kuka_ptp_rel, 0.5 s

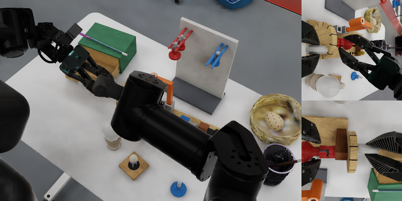R joints -74 -23 95 -106 -20 62 15, 506 48 99, 48 31 -82, 84 12 53, 34. L joints -57 60 -80 -82 46 -6 -49, 471 153 119, 12 -84 -53, -99 -15 1, 19. Camera 18 -325 967, 47 34 -81, 59 -81 0

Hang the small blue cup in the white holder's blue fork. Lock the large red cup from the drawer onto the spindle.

R: PTP_REL {A1 -1.04, A2 -4.85, A3 -3.69, A4 -11.37, A5 -2.93, A6 7.07, A7 -0.79}
R: GRIP(34.1)
L: GRIP(0.0)
